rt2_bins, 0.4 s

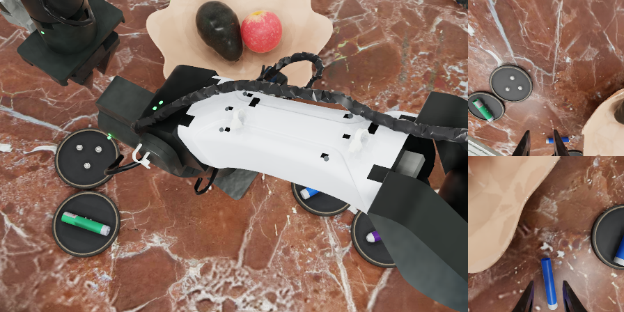R 257 2 45, 31 -27 -91, -63 -78 2, 30. L 329 180 130, -2 0 -100, 82 -57 -1, 23. Camera 4 2 718, 35 1 -94, 1 -100 -1

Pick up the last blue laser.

0 125 127 108 127 129 158 173 128 128 128 128 128 128 192
